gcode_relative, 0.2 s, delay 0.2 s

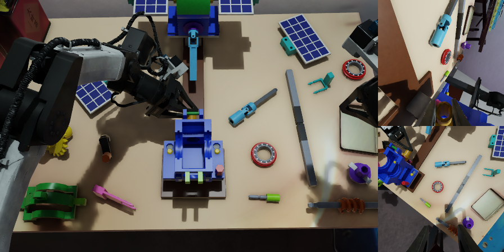R 301 -279 306, 29 38 -88, 57 -81 -16, 36. L 394 -7 94, -26 -83 -50, 0 -51 86, 21. Camera 12 -7 856, 41 0 -91, -1 -100 -1

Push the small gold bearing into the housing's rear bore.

T1 G91 G1 X0.0 Y0.0 Z0.0 A0.0 B0.0 C0.0 S35.8
T2 G91 G1 X-0.4 Y-0.2 Z-0.4 A0.0 B0.0 C0.0 S0.0
